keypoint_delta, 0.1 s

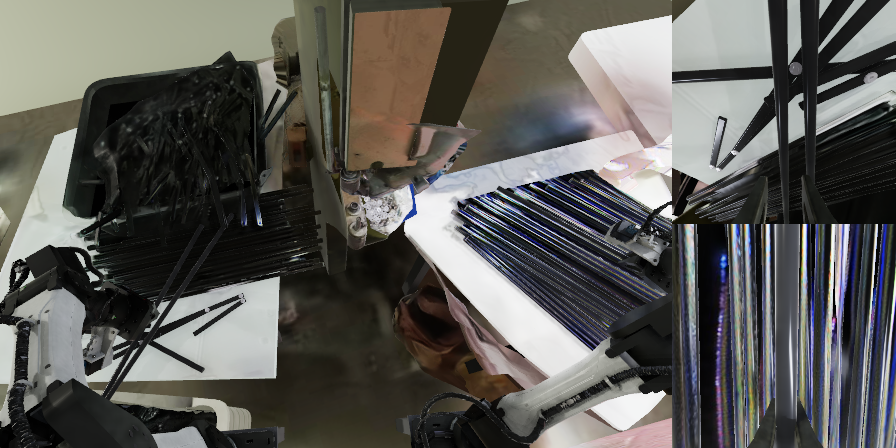R 604 722 281, -14 92 38, 59 -23 78, 9. L -365 719 175, 12 97 19, -88 1 47, 25. Camera 798, 0 89 46, 100 0 0

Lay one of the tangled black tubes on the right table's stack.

R503513499497495509487501494 L500504500508501497500500502
